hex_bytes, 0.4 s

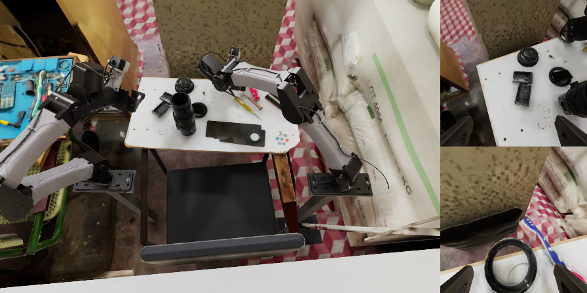R 33 860 713, 23 68 70, 96 -2 -30, 87. L -309 711 539, 34 65 68, 89 0 -45, 91. Camera 908, -2 90 43, 100 2 0

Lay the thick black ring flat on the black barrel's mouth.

78F7FD86E8008008000FF800800800800800800004
